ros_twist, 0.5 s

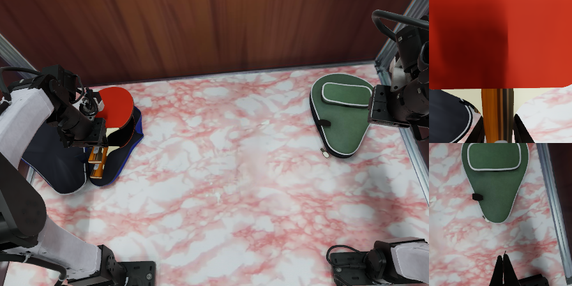R 280 -311 230, 32 -10 -94, -28 -96 1, 0. L 330 363 106, 5 -1 -100, -7 -100 1, 29. Camera 0 2 729, 44 6 -89, -3 -100 -9

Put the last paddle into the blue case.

right_twist: {linear: {x: 0.000, y: 0.000, z: 0.000}, angular: {x: 0.00, y: 0.00, z: 0.00}}
right_gripper: {position: 0.000}
left_twist: {linear: {x: -0.004, y: -0.003, z: -0.035}, angular: {x: 0.00, y: 0.02, z: -0.01}}
left_gripper: {position: 0.000}
